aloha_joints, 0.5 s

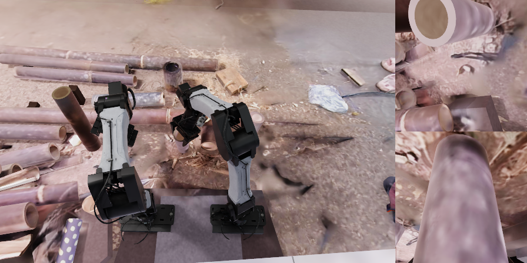R joints 28 111 82 -61 -22 75, 284 60 136, -18 34 -92, -74 -67 -10, 61. L joints 14 74 69 -74 -23 25, 219 290 235, 7 43 -90, -13 -89 -43, 94. Camera -184 -1 938, 53 -1 -85, 2 -100 3
[0.253, 1.291, 1.205, -1.286, -0.406, 0.433, 0.99, 0.493, 1.936, 1.423, -1.061, -0.392, 1.300, 0.64]

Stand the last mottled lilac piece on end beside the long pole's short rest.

[0.250, 1.299, 1.212, -1.281, -0.407, 0.412, 1.00, 0.503, 1.946, 1.333, -0.943, -0.380, 1.310, 0.21]
